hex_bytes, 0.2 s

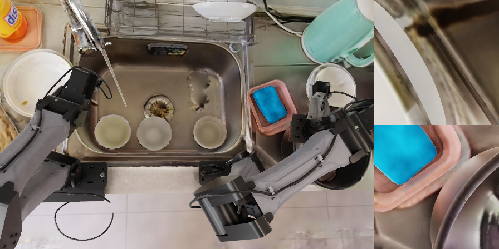R 383 680 122, 18 95 25, 98 -14 -16, 48. L -250 810 200, -38 86 34, 67 51 -55, 11. Camera 1049, 12 98 18, 99 -12 0

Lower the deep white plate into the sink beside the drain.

8008008008008008007BA87E8506A78C586B83BFFF
